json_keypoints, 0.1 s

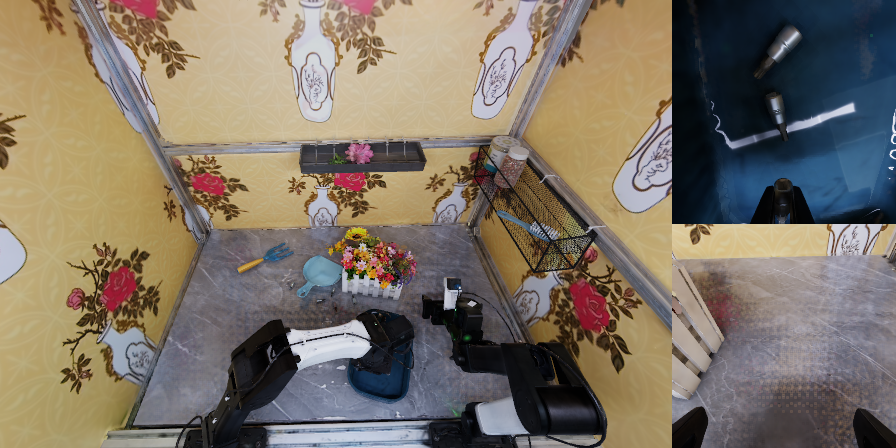R 350 -307 84, 90 1 -43, 0 -100 -3, 93. L 172 -76 43, 8 -7 -99, -31 -95 5, 10. Camera -104 13 892, 70 0 -71, -2 -100 -2
{"right": {"points": [241.7, -307.8, 135.1, 350.3, -250.2, 85.4, 349.8, -362.8, 81.6]}, "left": {"points": [162.0, -67.3, 162.3, 167.3, -90.3, 43.7, 176.4, -62.2, 42.4]}}

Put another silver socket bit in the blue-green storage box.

{"right": {"points": [241.8, -307.8, 135.2, 350.3, -250.2, 85.6, 349.9, -362.7, 81.8]}, "left": {"points": [159.3, -69.1, 143.9, 166.0, -94.7, 24.8, 178.9, -52.6, 24.6]}}
